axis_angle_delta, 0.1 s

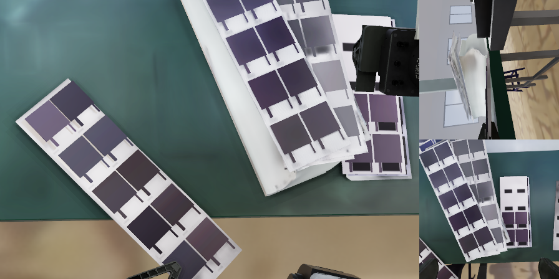R 270 -357 311, 46 -1 -89, -3 -100 0, 92. L 61 -136 16, 65 -75 -10, -4 10 -99, 2. Camera -11 -6 1021, 25 -18 -95, -4 -98 17

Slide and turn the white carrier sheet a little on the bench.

right position: 0.0 0.0 0.0
left position: 0.3 1.4 -0.5; rotation: -0.10 -0.06 0.99 9.0; gripper: 0.0
